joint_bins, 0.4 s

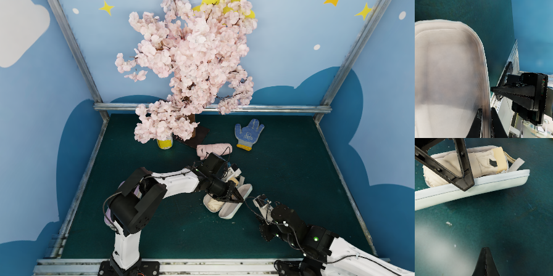R joints 53 38 14 -20 9 9, 171 -150 65, 57 41 -71, 58 -81 1, 0. L joints -42 110 65 -8 49 -33, 227 -82 89, -25 -82 -52, -30 -44 84, 8. Camera -122 67 891, 63 -3 -78, -1 -100 3

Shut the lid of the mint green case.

128 131 127 133 128 127 0 128 128 129 127 128 128 11
